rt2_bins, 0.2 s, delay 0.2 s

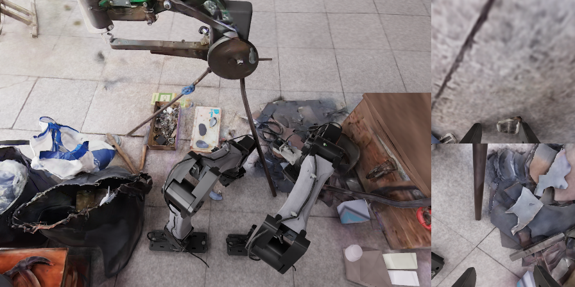R 219 -243 193, 20 0 -98, 70 -70 14, 57. L 240 -34 14, -3 3 -100, 57 -82 -4, 39. Camera -96 10 965, 46 1 -89, 5 -100 1

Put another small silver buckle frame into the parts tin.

0 128 128 128 128 128 128 96 129 128 128 127 129 127 255
